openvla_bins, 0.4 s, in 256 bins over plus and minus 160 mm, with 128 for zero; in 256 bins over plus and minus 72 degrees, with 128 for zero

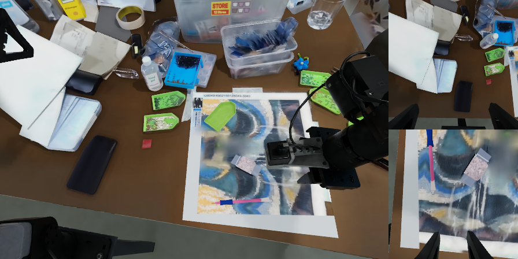R 208 81 459, -24 45 86, -1 -89 46, 35. L -302 -125 361, 14 0 99, 99 10 -14, 92. Camera 540, -8 -44 -90

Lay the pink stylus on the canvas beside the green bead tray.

66 170 130 125 124 120 96 128 128 128 128 128 128 255
